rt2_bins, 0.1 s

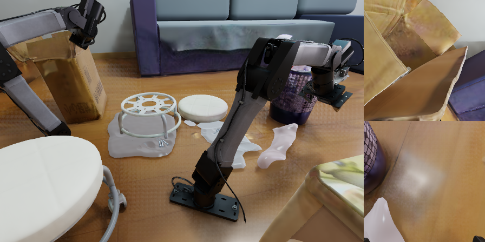R 419 -627 191, 48 -39 -78, -64 -77 -1, 92. L 319 367 397, 54 81 -22, 64 -22 73, 0. Camera -361 -340 488, 81 29 -50, 34 -94 0

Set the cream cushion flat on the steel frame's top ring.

0 128 128 128 128 128 128 1 127 129 130 128 127 128 255
